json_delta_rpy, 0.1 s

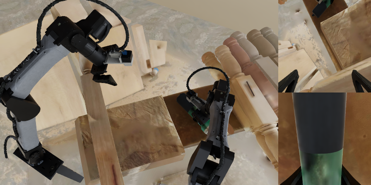R 517 -213 36, 11 15 -98, 92 -38 5, 58. L 386 129 302, 25 -44 -86, -93 -34 -10, 93. Camera 55 -158 912, 42 25 -87, 50 -86 0

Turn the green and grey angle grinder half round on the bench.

{"right": {"position": {"x": 0.4, "y": -1.0, "z": -1.0}, "rotation": {"roll": 0.4, "pitch": 0.7, "yaw": -4.0}, "grip": 0.19}}
